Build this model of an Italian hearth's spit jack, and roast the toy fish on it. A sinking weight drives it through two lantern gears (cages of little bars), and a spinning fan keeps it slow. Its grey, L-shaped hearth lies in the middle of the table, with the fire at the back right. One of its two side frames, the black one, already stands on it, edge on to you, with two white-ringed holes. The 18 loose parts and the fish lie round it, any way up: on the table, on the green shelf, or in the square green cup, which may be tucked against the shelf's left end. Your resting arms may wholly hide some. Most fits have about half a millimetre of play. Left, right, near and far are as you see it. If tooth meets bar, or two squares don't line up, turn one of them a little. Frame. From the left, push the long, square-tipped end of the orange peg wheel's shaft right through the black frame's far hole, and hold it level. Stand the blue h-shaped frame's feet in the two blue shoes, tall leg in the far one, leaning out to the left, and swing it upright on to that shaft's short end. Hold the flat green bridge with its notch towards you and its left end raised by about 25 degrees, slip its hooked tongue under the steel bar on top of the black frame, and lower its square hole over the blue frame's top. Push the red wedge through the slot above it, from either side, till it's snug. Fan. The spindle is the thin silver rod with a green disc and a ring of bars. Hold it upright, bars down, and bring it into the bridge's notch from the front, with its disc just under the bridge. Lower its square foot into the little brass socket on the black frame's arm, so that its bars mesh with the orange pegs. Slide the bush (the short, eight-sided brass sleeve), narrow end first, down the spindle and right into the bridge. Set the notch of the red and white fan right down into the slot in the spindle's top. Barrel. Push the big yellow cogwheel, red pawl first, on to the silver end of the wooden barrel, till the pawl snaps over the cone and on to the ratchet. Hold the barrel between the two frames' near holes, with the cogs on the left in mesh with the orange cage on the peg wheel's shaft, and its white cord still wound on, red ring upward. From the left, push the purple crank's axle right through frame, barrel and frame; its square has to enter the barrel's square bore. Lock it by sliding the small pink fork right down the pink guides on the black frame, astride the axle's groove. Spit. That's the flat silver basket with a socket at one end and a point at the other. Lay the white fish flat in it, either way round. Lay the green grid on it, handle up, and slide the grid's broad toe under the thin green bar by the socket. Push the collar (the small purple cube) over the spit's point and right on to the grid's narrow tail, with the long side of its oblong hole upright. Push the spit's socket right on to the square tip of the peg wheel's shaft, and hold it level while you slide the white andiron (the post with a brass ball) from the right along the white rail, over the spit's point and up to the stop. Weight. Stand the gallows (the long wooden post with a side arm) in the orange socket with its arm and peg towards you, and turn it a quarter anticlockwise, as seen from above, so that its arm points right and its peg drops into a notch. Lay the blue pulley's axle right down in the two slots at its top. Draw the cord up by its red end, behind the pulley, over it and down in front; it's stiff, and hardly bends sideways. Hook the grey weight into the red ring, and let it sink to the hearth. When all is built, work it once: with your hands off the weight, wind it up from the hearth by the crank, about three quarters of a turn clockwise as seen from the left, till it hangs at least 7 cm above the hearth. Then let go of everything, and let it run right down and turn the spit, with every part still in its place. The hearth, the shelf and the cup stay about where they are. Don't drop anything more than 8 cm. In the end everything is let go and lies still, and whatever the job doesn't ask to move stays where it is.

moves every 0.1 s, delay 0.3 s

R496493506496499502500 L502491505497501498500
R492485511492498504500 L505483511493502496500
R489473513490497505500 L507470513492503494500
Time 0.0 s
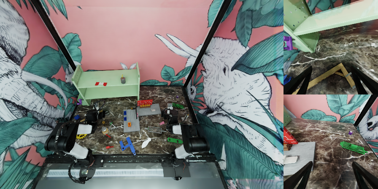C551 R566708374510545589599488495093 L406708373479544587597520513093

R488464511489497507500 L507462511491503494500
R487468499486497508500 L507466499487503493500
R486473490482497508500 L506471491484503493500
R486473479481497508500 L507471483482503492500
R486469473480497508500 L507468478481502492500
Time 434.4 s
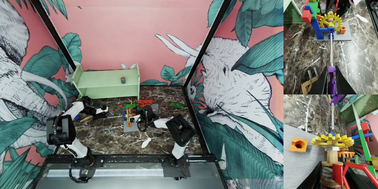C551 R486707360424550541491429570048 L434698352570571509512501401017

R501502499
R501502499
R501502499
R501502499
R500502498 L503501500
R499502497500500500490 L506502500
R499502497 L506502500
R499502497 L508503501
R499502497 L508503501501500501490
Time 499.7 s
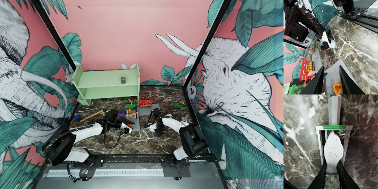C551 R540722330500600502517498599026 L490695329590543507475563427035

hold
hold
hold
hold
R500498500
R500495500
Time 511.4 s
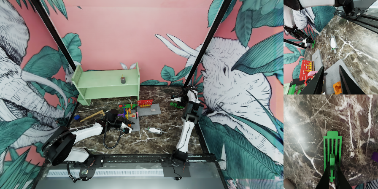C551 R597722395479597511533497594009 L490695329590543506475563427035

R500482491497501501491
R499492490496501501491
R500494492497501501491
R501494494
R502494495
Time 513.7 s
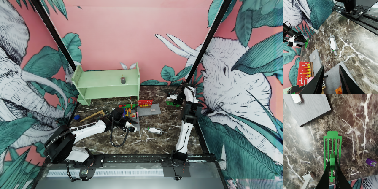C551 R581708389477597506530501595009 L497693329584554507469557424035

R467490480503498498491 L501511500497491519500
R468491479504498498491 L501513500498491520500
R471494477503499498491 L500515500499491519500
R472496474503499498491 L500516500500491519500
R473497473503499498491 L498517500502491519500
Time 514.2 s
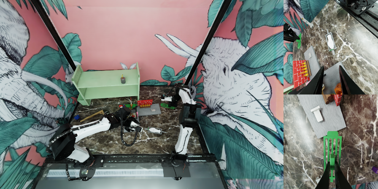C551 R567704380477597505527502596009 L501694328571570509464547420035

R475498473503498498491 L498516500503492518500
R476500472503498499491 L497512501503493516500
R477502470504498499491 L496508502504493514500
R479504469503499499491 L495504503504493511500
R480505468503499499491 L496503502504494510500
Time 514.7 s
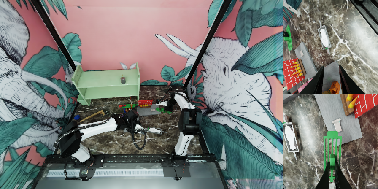C551 R555703367477597504524502597009 L503700326554583512458539418035

R481507468504499499491 L496503502503495508500
R483509468503499499491 L497502503503496507500
R485510467503498499491 L497501503502496506500
R487511469503498499491 L497500503502497505500
R489513469503499499491 L498499503502497504500
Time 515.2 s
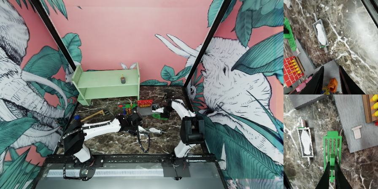C551 R547705352476597503521503598009 L503703324543588517457537418035

R493510480503499499491 L498499503502497503500
R496509485503500499491 L499499504501498502500
R497509487503500499491 L499499503
R497510484 L499500502
R497509485
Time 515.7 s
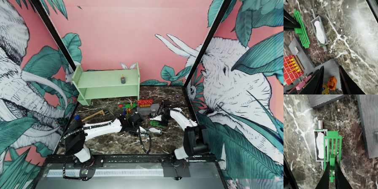C551 R542708339476597502519503598009 L503703325539590519457537417035

R498508490503499499491
R499508492
R499507492
R499507492
R499507492
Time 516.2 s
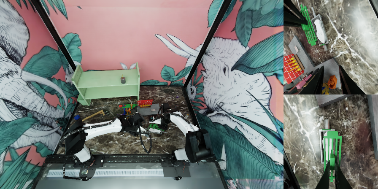C551 R540710333476597502519503598009 L502703325538590520457536417035

R499507493502499499491
R500506496
R500505499
R500504500
R500504499
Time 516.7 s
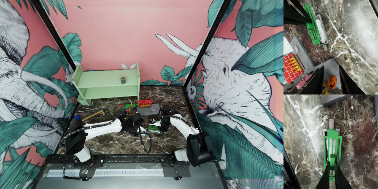C551 R540712330475597502519503598009 L502703325538590520457536417035

R501504499
R501503499
R501502500
hold
hold
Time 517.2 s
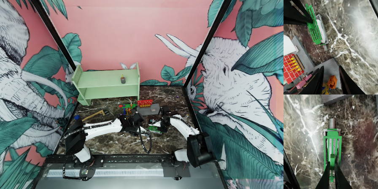C551 R540712330476597503518502598009 L502703325538590520457536417035

hold
hold
R500503500
R499506500500499499491
R499507500
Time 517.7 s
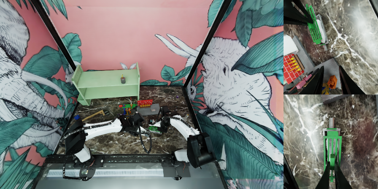C551 R540713330476597504518500598009 L502703325538590520457536417035

R499509500
R500510501
R500510501500500499491
R499510501
R498511501
R498510501
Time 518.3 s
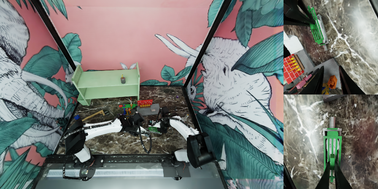C551 R540715330477597505517499599009 L502703325538590520457536417035

R498510501
R499509502
R499507501
R500506501
R500504500
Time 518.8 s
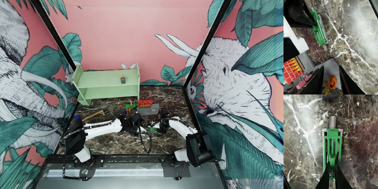C551 R539717330477597506516498599009 L503703325538590520457536417035

R500504499
R501504499
R501504499
R501504499
R500500500500500500491
hold
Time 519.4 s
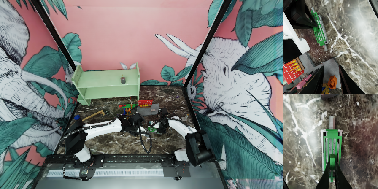C551 R539718330477597506516498599009 L503703325538590520457536417035

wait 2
R499500499499500501491
R498500498
R495500498
R493501498499500502491
R491501499
R491501500
R492501500
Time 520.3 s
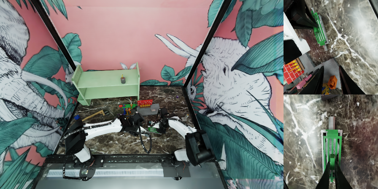C551 R538718330477597506517498599009 L503703325538590520457536417035

R495500500
R500500500500500500491
R500500500
hold
hold
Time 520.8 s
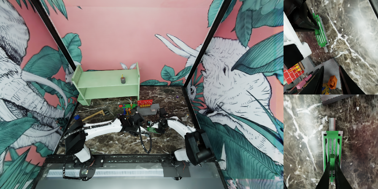C551 R536718330476597506517498599009 L503703325538590520457536417035

R500500500499499500491
hold
R497500500
R495500501499499501491
R493500501
R492500501
R493500501
R496499501
R498499500
R498499500
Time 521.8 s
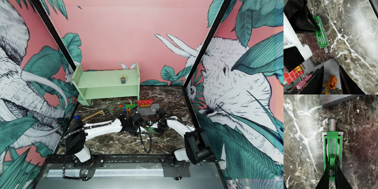C551 R535718331475597505516499599009 L503703325538590520457536417035

R498499500
R498500500
hold
hold
hold
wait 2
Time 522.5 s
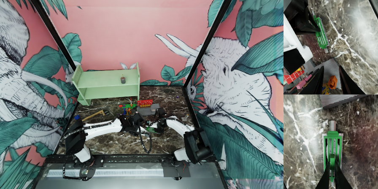C551 R534719331475597505516499599009 L503703325538590520457536417035

R500499501
R501499502499499500491
R501499503
R501498503499498500491
R501498502
R501498501
R501498501
R501498501
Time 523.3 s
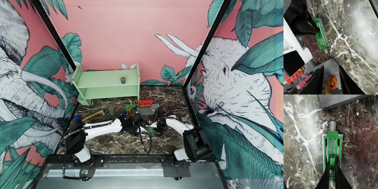C551 R534718331475597503515501599009 L503703325538590520457536417035

R501499501
hold
hold
hold
hold
hold
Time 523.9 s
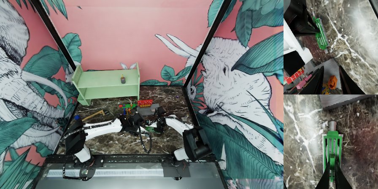C551 R534718332475597503514500599009 L503703325538590520457536417035

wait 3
R500499501500500501514
R499499501500500501506
hold
R498499500
hold
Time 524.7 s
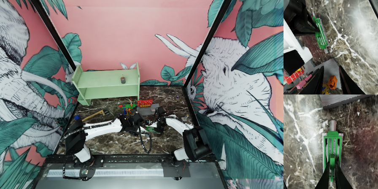C551 R534718332475597503514501599014 L503703325538590520457536417035

hold
hold
R502489500
R505477500
R510465504502503499500
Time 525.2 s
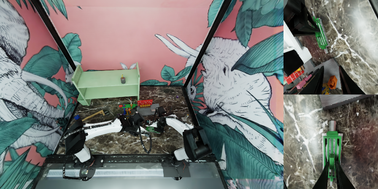C551 R534718332475597503514501599015 L503703325538590520457536417035

R515457507503505499500
R518465517505511497500
R520476525506516496500
R516490518504513495500
R517496524505516495500
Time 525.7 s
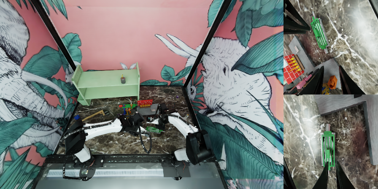C551 R536708335474596507517498598015 L503703325538590520457536417035

R518499532507519495500
R521500542510524495505
R521500549513526496505
R522499552515526497505
R522498554516527497500
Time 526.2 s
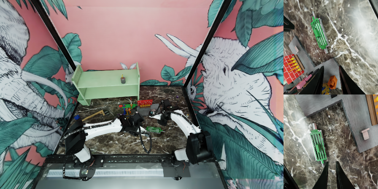C551 R541704344479596516536492593017 L503703325538590520457536417035

R523498554517527498500
R523497554517527498500
R525496554518527499500
R526496554519528500500
R526495553520528500505
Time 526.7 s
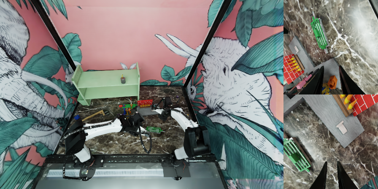C551 R548706359488594532560481578021 L503703325538590520457536417035

R527494553520528501505
R528494551520527501505
R530493550521527502500
R530491549522527502500
R530490548523527503500
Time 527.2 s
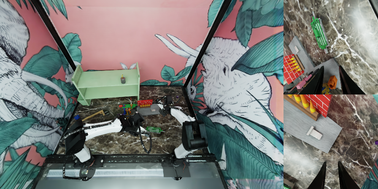C551 R554708372498589546578473557026 L503703325538590520457536417035

R531490546523527503500
R532490544524527503500
R534489542524527504505
R534489540525527504505
R535489537525526505505
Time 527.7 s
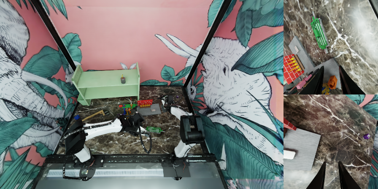C551 R563711385509581558591469529028 L503703325538590520457536417035

R536489536525526505500
R537488533526526505500
R537488532526526505500
R538487530527525505500
R539486530528525505500
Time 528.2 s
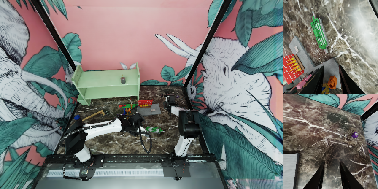C551 R573714395521571567596473499034 L503703325538590520457536417035

R541486530529525505505
R539484529529524505505
R531479525526519503500
R527477524523516502500
R524476523521513501500
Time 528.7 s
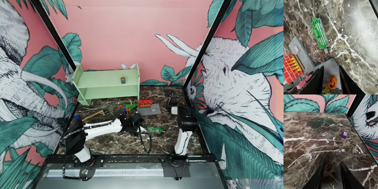C551 R584719403534560572594482471038 L503703325538590520457536417035

R523479522519512501500
R522483517516511500500
R520484514515510500500
R518484513514509500500
R517483513514508500500
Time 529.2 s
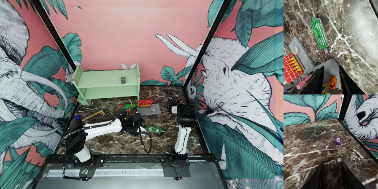C551 R590720409541552575590490458039 L503703325538590520457536417035

R517483513513508499500
R517483513513508499500
R515483510512508499500
R513482508512507499500
R511481506511507498500
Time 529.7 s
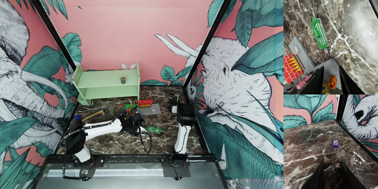C551 R594721412543550575588494454039 L503703325538590520457536417035

R511481506511506498500
R511482506510506498500
R510483506510506498500
R509484505509505499500
R507487505508504499500
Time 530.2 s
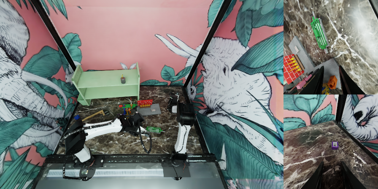C551 R594721412544548576588495452039 L503703325538590520457536417035

R504489504506502499500
R502493503504501499500
R500497502
hold
R499502500
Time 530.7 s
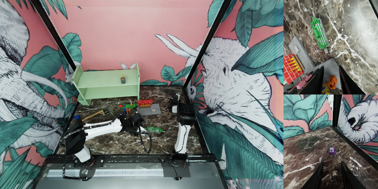C551 R597717414548542577585498448039 L503703325538590520457536417035

R498502500
R499502500
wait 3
R503504507499498501500
R507507513499497501500
R507508513498496501500
R507511510497497501500
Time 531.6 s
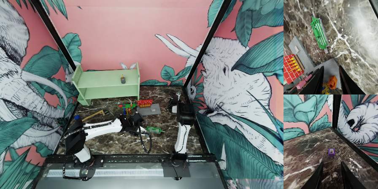C551 R597717414549540577585498447039 L503703325538590520457536417035

R504511508497497500500
R503510509497497500500
R501509505497497500500
R502508504497498500500
R502508504497498500500
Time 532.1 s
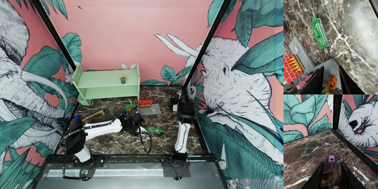C551 R600718420548540579586500448039 L503703325538590520457536417035

R503509506497498500500
R503509505496498500500
R503509503496498500500
R501507501496498500500
R499507499497498500500
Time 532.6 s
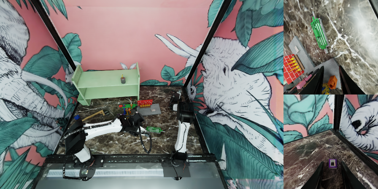C551 R602720423547539579586500449039 L503703325538590520457536417035

R499506499497499500500
R499506498497499500500
R499506498497499500500
R499505499
R499504499
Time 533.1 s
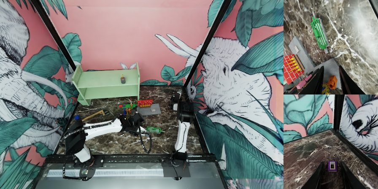C551 R602720424547540579586500449039 L503703325538590520457536417035

R499502499
hold
hold
hold
hold
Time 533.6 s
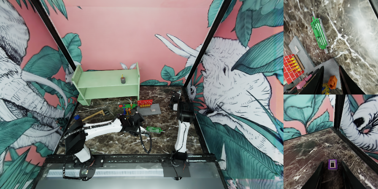C551 R602722423546542578587498450039 L503703325538590520457536417035

R500499500500500500461
R500499500500500500461
R500499500500500500481
R500499500500500500481
R500499500500500500481
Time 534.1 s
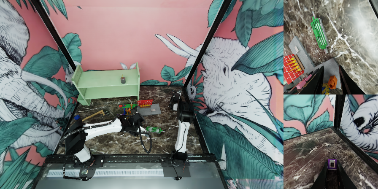C551 R602722423546542578587498450019 L503703325538590520457536417035

R500486502503500500490
R500472504505500499490
R500461499504500500490
R500450495502500500490
R500452496
R500463496503500500490
R500484496
R500496495
R500495496
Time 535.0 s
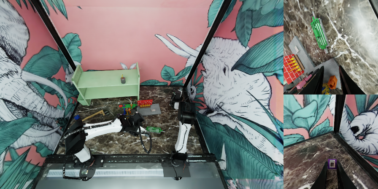C551 R602712423546541579587499450019 L503703325538590520457536417035

R501493496
R501492497
R500491498
R500489500
R499491501
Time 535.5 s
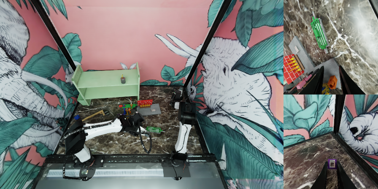C551 R602712422545542578587499450019 L503703325538590520457536417035

R500496501
hold
R499502500
hold
hold
